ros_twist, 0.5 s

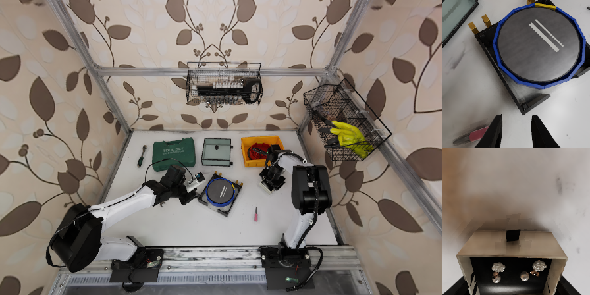R 330 -293 24, 0 2 -100, -77 -64 -1, 73. L 252 78 96, 30 -52 -80, -88 -48 -2, 32. Camera -121 -35 885, 63 -1 -78, -1 -100 0

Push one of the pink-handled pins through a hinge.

right_twist: {linear: {x: 0.000, y: 0.000, z: 0.000}, angular: {x: 0.00, y: 0.00, z: 0.00}}
right_gripper: {position: 0.071}
left_twist: {linear: {x: 0.007, y: 0.012, z: -0.008}, angular: {x: 0.10, y: 0.36, z: 0.58}}
left_gripper: {position: 0.034}
